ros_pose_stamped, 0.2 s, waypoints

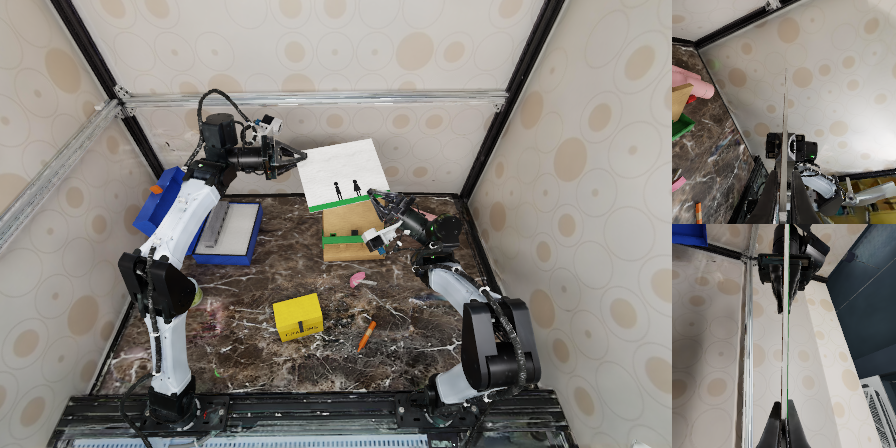R 392 -148 378, 54 79 29, -34 -11 93, 4. L 469 20 426, 13 -99 -8, -35 -12 93, 9. Camera -127 -55 897, 64 -1 -77, -1 -100 0
right_pose: {position: {x: 0.3923, y: -0.1484, z: 0.3779}, orientation: {x: 0.111, y: 0.584, z: 0.738, w: 0.320}}
right_gripper: {position: 0.0038}
left_pose: {position: {x: 0.4689, y: 0.0205, z: 0.4265}, orientation: {x: 0.729, y: -0.086, z: 0.167, w: 0.658}}
left_gripper: {position: 0.0092}

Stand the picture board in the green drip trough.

right_pose: {position: {x: 0.3916, y: -0.1485, z: 0.3786}, orientation: {x: 0.112, y: 0.584, z: 0.738, w: 0.319}}
right_gripper: {position: 0.0000}
left_pose: {position: {x: 0.4680, y: 0.0205, z: 0.4285}, orientation: {x: 0.728, y: -0.089, z: 0.170, w: 0.658}}
left_gripper: {position: 0.0000}
